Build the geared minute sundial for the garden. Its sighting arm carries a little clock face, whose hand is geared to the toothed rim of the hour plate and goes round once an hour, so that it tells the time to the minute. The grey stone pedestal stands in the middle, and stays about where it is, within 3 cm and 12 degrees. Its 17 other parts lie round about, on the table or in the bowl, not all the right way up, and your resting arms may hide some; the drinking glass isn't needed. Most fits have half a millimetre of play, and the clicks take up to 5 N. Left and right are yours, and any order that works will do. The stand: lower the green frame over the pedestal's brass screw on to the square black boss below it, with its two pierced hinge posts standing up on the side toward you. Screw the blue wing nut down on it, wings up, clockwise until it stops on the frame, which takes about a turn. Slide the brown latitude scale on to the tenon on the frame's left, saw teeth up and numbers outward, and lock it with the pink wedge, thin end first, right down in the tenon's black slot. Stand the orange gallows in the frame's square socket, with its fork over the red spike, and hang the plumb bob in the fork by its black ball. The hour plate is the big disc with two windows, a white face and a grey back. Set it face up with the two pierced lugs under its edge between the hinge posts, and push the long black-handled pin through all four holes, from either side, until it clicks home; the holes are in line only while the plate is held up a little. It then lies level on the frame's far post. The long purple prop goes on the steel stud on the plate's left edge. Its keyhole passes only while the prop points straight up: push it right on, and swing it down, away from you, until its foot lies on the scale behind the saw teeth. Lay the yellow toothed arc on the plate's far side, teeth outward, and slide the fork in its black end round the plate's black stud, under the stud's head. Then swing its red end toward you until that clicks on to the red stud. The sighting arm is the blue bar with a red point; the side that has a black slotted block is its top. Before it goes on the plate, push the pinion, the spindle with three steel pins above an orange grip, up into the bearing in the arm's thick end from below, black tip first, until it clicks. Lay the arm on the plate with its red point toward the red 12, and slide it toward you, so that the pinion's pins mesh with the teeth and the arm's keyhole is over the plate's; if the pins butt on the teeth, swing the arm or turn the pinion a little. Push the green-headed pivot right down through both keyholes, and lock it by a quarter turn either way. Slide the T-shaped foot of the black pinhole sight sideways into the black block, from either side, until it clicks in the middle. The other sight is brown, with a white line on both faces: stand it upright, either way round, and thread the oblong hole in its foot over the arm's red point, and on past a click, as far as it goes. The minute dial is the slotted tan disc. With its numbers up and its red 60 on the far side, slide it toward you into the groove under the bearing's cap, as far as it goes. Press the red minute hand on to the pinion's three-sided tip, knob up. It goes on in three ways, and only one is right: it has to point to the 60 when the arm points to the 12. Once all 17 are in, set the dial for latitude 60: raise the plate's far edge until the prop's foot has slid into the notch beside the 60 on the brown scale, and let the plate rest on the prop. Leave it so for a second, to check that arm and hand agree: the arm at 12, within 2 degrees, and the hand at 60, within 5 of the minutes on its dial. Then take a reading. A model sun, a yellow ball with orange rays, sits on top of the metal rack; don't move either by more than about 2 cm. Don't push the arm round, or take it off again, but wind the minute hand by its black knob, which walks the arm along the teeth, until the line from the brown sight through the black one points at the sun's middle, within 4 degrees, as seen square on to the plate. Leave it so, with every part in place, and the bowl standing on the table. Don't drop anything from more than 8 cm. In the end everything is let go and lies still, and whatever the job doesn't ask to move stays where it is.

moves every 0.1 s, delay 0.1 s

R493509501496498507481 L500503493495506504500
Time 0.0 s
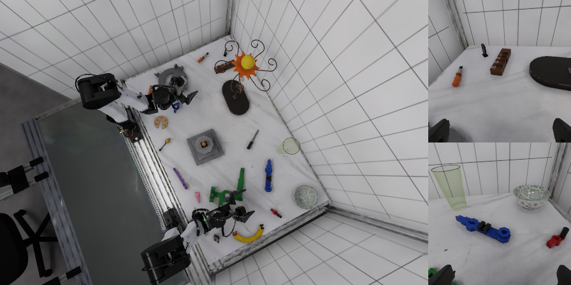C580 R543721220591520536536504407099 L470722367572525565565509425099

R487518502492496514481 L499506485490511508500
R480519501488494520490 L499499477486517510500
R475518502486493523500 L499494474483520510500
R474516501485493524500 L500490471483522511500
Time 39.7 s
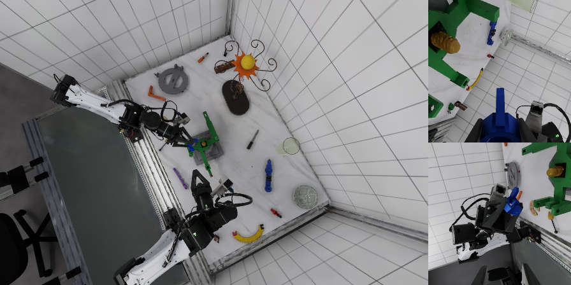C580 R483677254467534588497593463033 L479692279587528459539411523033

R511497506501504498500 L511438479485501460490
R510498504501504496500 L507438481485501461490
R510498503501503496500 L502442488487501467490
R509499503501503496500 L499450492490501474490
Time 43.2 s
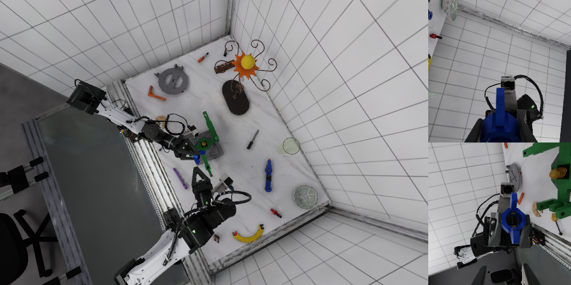C580 R485676255470534589496593463033 L485684268589488455505406535033

R504500501 L497486501499501495490
R504500501 L497486501499501495490
R503500501 L497486501499501495490
R503500501 L496486500499501495490
R503500501 L497486500499501495490
R504500501 L496486500499501495490
R504500501 L497486500499501495490
R503499501 L497486500499501495490
R503499501 L497486501498501495490
R503499501 L497486501498501495490
R503499501 L497487500498501495490
R503499501 L496487500499501496490
R503499501 L497488500499501496490
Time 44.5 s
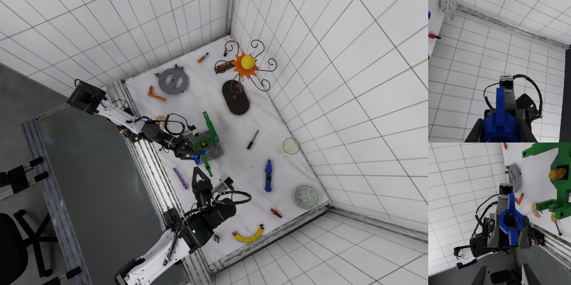C580 R485676255470534589497593463033 L485684268589487456504406535033

R502499501 L497489500499501496490
R502499501 L497489500499501496490
R502499501 L497489500499501496490
R502499501 L497489500499501496490
R502499501 L497489500499501496490
R502499501 L497489500499501497490
R502499501 L497491501
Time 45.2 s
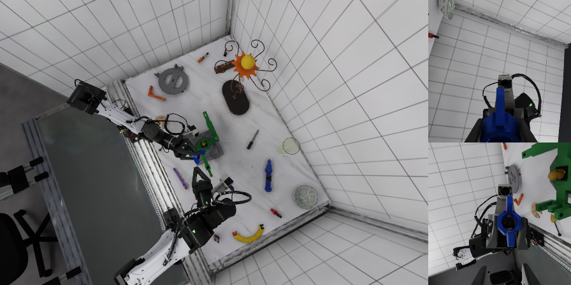C580 R485676255470535589497593463033 L485683268588486455503406535033

R502499501 L498493501
R502498501 L499497500
R502498501
R502498501
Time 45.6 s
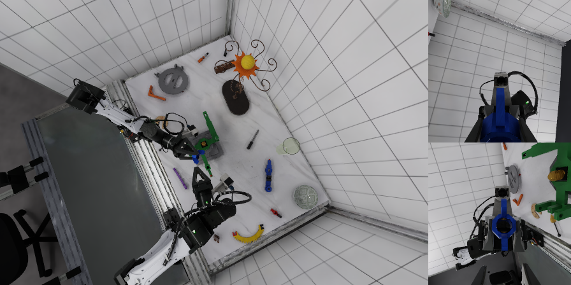C580 R485677255470535589498593463033 L484681268588484455502407536033

R501498501
R501498501
R501497501
R501498500
R501498500
R501498500
R501498500
R501499507502501499500
R502501513502501499500
R502502512
R499505512
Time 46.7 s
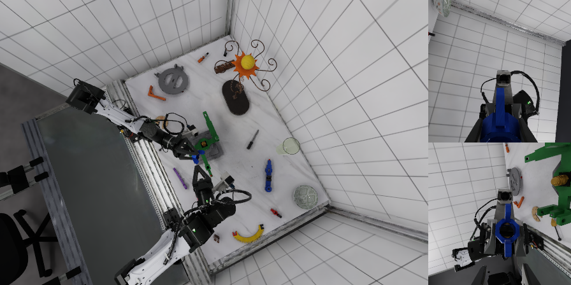C580 R486676258471534590501594465033 L484681268588484455502407536033

R499507511499502502500
R498508509499502503500
R499508508499502503500
R499508508499501503500
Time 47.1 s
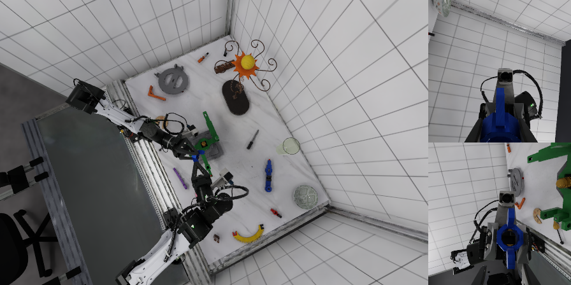C580 R485677260472533590501594465033 L484681268588484455502407536033

R497507509499501503500
R498507508499501503500
R497508506498501504500
R496508504498500504500
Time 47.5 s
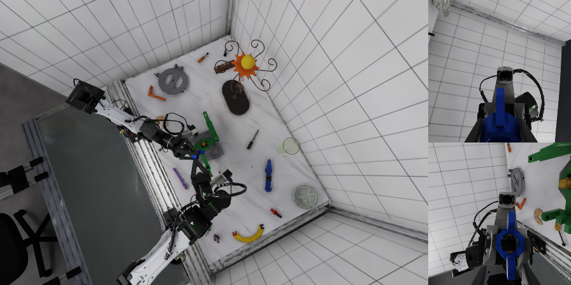C580 R484678263472533590500594465033 L484681268588484455502407536033

R496508503498500504500
R497507502498500503500
R499506501498501503500
R499506501498501503500
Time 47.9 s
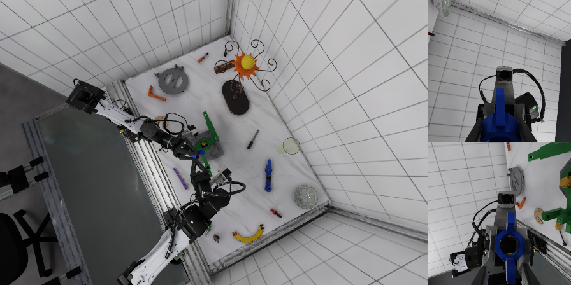C580 R484678263471533590500594465033 L484681268588484455502407536033

R499506501498500503500
R499506501499500503500
R499505500499500503500
R498504500
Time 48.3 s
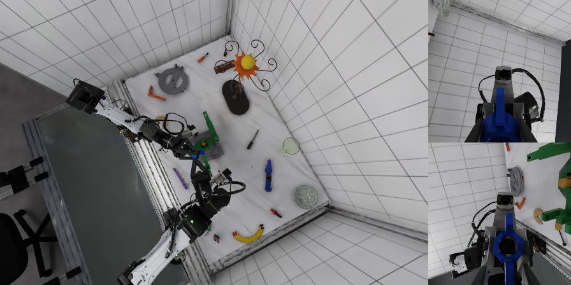C580 R484679263471534590500594465033 L484681268588484455502407536033

R498504500
R498505500
R498504500
R498504500
R498504500
R498504500
R498504500
R498504500
R498503500
hold
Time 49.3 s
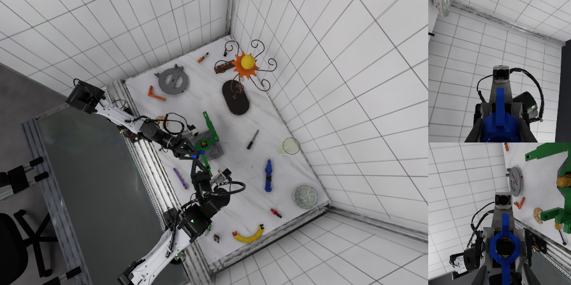C580 R484680263471534589498593464033 L484681268588484455502407536033

hold
R499500500500500500467
R499500500500500500467
R499500500500500500488
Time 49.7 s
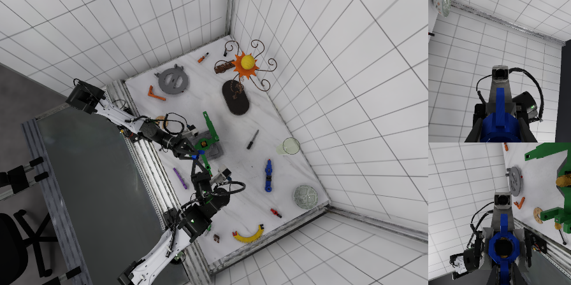C580 R484680263471534589497593464007 L484681268588484455502407536033

R499500500500500500494
R499500500500500500494
R499500500500500500494
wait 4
L500499500500500500514
L500499500500500500514
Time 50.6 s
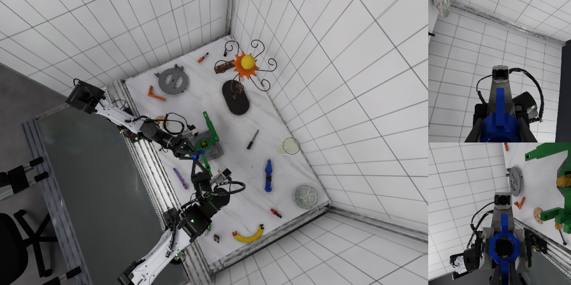C580 R484680263471534590497593464007 L484681268588484455502407536033

L500499500500500500513
R501498499
R502498499 L501503500
R502498499 L501503500
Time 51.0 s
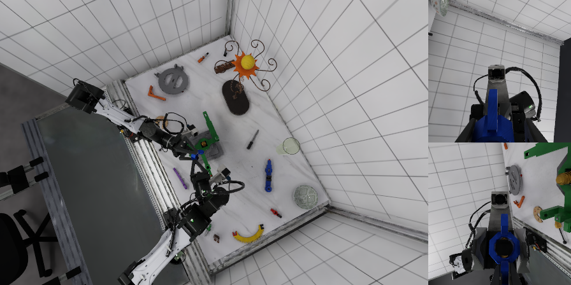C580 R483680264470534589497593463007 L484680268588483455501407536045

R502498499 L490508503502501502500
R502498499 L480513507503503503500
R502498499 L472521515509506504500
R502498499 L471529521515508506500
R501498499 L481529518515506506500
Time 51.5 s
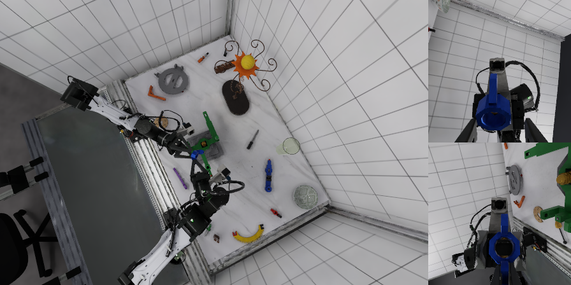C580 R483680264470534589497593464007 L477681273586484451501405532046

R504503502497500492494 L485529516519509506500
R507507504494501484494 L488530516523512507500
R509509508491500477494 L490526525526512505500
R509511511490499473494 L489520525526513503500
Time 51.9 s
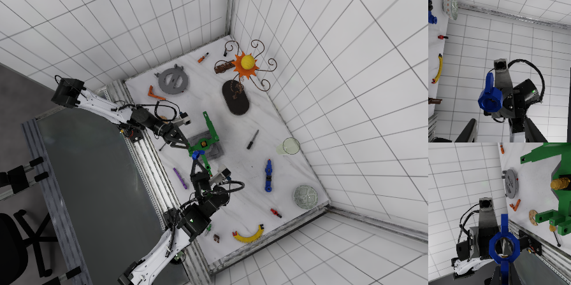C580 R484681264475540588506591460007 L473682283584493446501401515046

R510515513488499472494 L489519522526514503500
R510518512488500471494 L490518521526515503500
R511517512488500471494 L489519522526514504500
R512516512488500470494 L488520523525514504500
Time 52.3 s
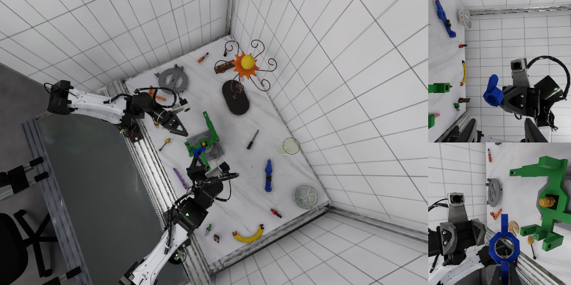C580 R484685268485555582530582451007 L472683294579506439499401490046

R513514513488500470494 L488522524524514505500
R513514513488500470494 L489524525523513505500
R514512514489501469494 L490523523522512505500
R516509516490501469494 L490524522521512506500
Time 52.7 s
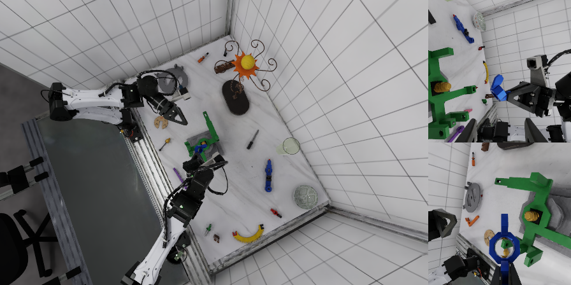C580 R484690272500566575552565444007 L471684304575521437497406465046

R516508516490501469494 L489521521520511505500
R517506517491501469494 L488519521519511504500
R516506517492501470494 L487519521519511505500
R515505518492501470494 L487520522520511505500
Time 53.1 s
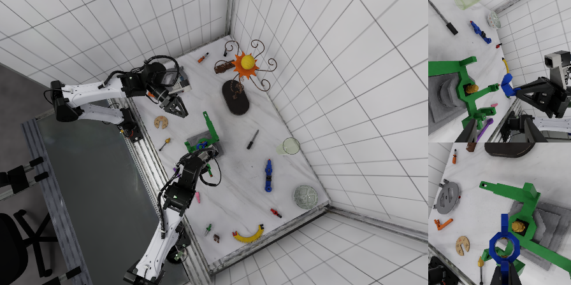C580 R485695276516572567568542440007 L470685313571534439493417445046

R515509517492501471494 L487519524521511505500
R514514516491501471494 L486519526522511505500
R512516515492501474494 L487519526522510505500
R509518514493501478494 L488518524520509506500
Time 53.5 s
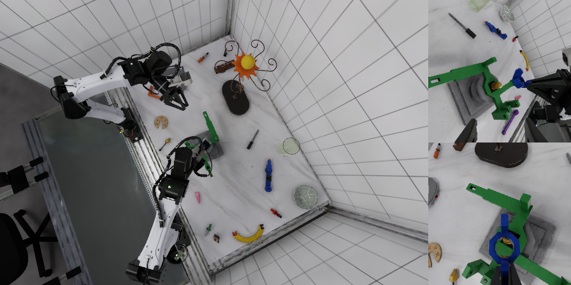C580 R485699280532572562577518439007 L470686323567547443487432428046

R507517511494501482494 L488517519516508506500
R506513509496501488494 L491514515513508505500
R505509506498501492494 L493511511510507504500
R505507505499501495494 L495509509508506503500
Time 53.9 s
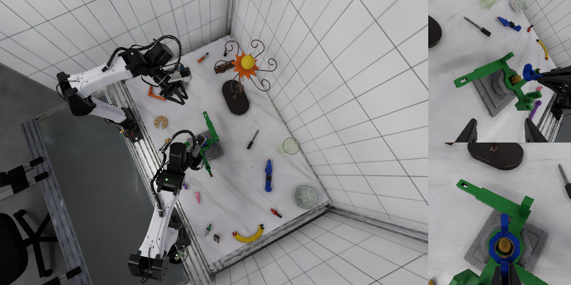C580 R486703282540571558579506439007 L469686329564556448480447418046

R503508504499500497494 L495508508506504503500
R502508504 L495508507504503503500
R501511503 L496509505501502504500
R500513503 L496509502499501505500
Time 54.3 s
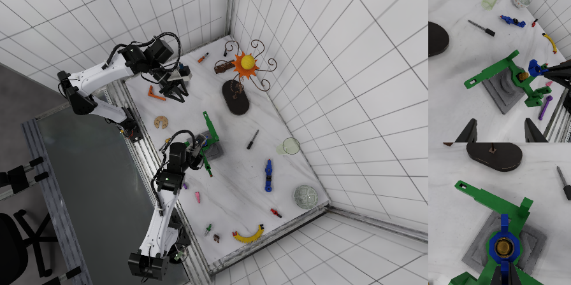C580 R486704282540570559579505439007 L469686331564558450475454415046

R500513502498500498494 L496510501498500506500
R500510503 L495509500497500506500
R501506504 L495509500497500506500
R502506504 L496509500497500507500
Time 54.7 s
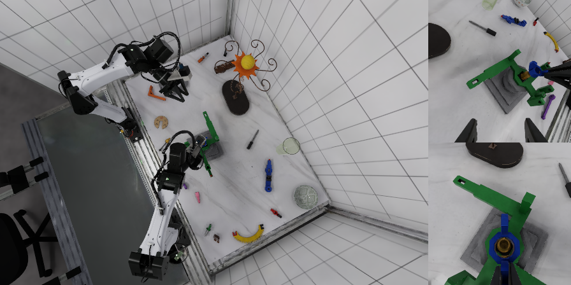C580 R485706282540571558580505440007 L469686332564559451475455414046

R502506503 L496509500496500507500
R502506503 L496508500496500506500
R502506503 L496509499496500506500
R502506503 L495509499496500506500
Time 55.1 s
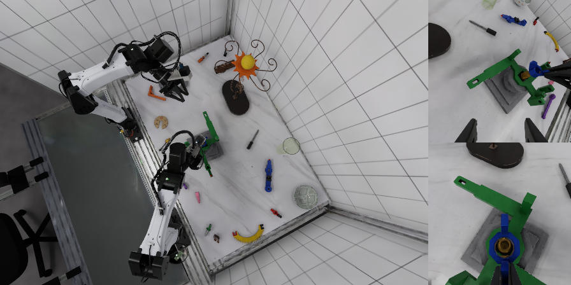C580 R485706282540571558580505440007 L469686332564559451475456414046

R502506503 L495509499496499506500
R502505502 L495509499496499506500
R502503501 L495509499496499506500
L495509499496499506500
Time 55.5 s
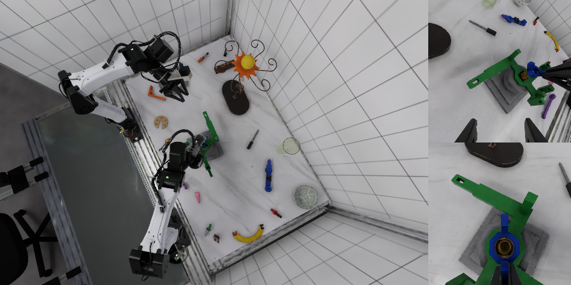C580 R485708282541571557579503439007 L469686332564559451475456414046

L495509499496499506500
L496509499496500506500
L497508500497500505500
L498506500498500504500
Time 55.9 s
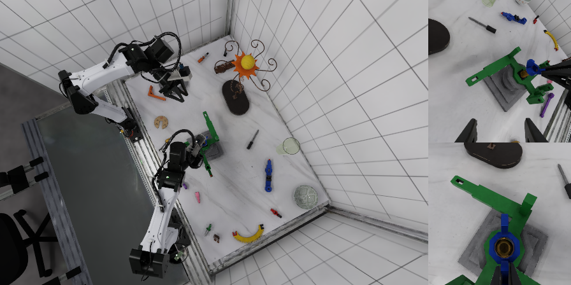C580 R486707283542570557579503439007 L469688332562560449477452415046

L499502500
hold
hold
hold
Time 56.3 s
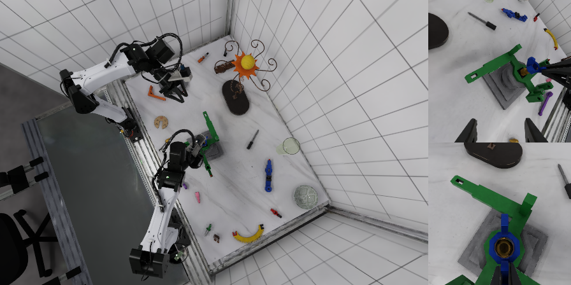C580 R486707283542570557579503439007 L468688332561561449478452415046

R500501501
R500502502501499499494
R500503501
R500504501
R500502501
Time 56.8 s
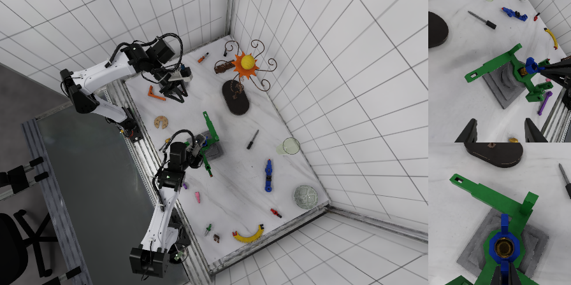C580 R486709283542570557580502440007 L468688332561561449478451416046

R500501501
R500501501
R501502501
R501503502
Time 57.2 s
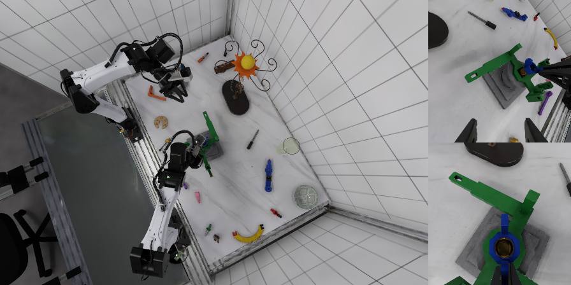C580 R486710283542570558580502440007 L468688332561561449478452415046

R502505502501501499494
R502507501
R500500500500500500494
R500500500500500500494
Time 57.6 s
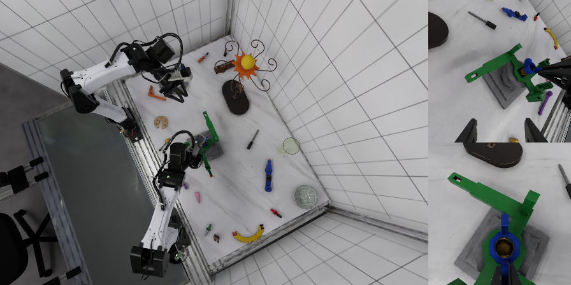C580 R486710283543569558579501439007 L468688332561561449478452415046

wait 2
R500494500
R500489501501500500494
R499490499500500500494
R499491498
R503482499503502502494
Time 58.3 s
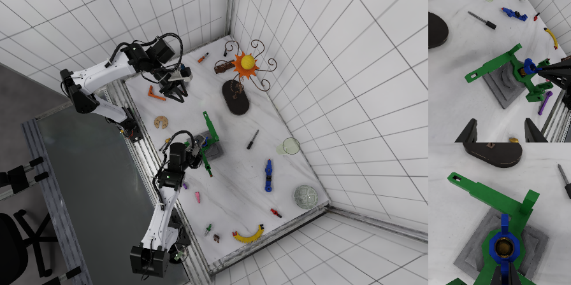C580 R486710283543569557579500439007 L468688332561561449478452415046

R506473499506504504494
R506472498506504505494
R504473496506503505494
R502482496504502503494
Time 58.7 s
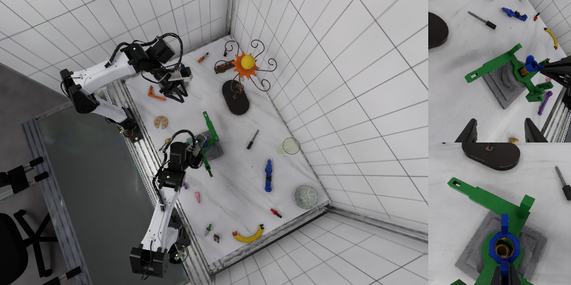C580 R487707283544569558578503438007 L468688332561561449478452415046

R500488498503501501494
R499492500502500501494
R497495500501499501494
R497497500
R496500500500499500494
R496501500
R495503500499498500494
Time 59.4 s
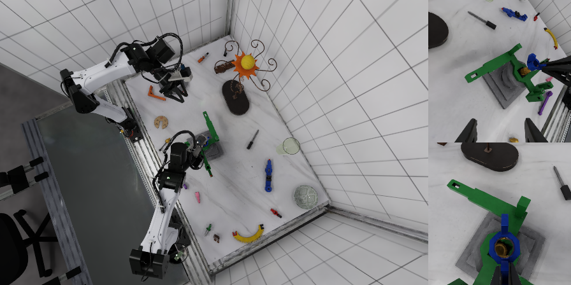C580 R487707282543569558578503438007 L468688332561561449478452415046

R495504500
R497503501
R498502501
hold
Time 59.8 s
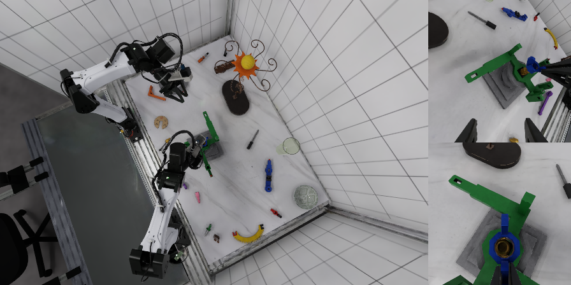C580 R486708282543570557579502439007 L468688332561561449478452415046

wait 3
R499501500499499500494
R498502501
R498502501
R498503501
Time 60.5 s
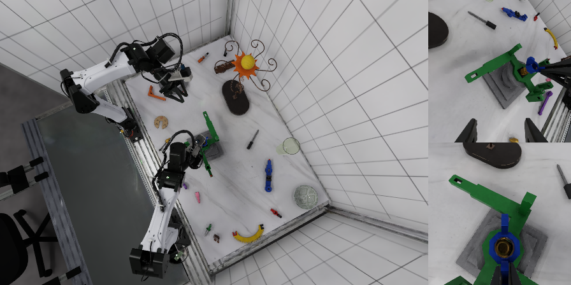C580 R486709283543570557579502439007 L468688332561561449478452415046

R499503501
R499503501500499500494
R499503501
R500505501
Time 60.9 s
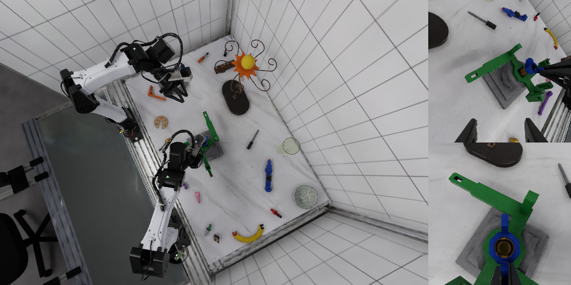C580 R486710283542570557580501439007 L468688332561561449478452415046

R500507502501499500494
R500509501
R500509501
R500505502
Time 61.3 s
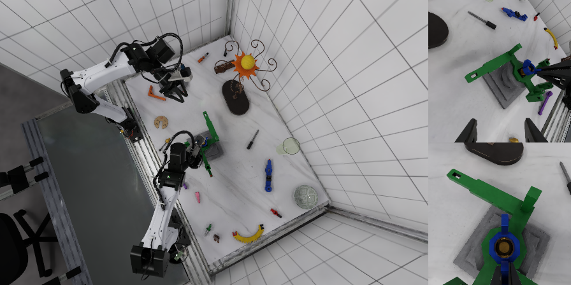C580 R485712283543570558580501440007 L468688332561561449478452415046

R500504501
R500504501
R500505500
R500504501
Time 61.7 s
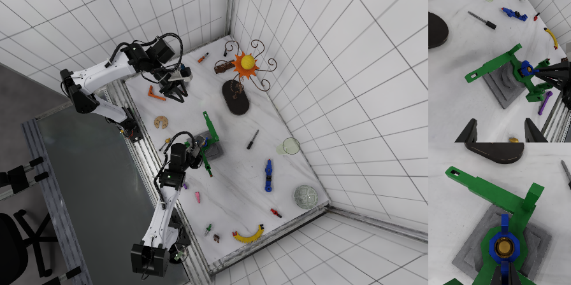C580 R485714283543569558580501440007 L468688332561561449478452415046

R499506499498500501494
R499507498497500501494
R498510496496500502494
R498512494495500502494
R497515493494500502494
R497517492493499503494
R496519490492499503494
R500500500500500500494
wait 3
R500501500500500500514
R500501500500500500510
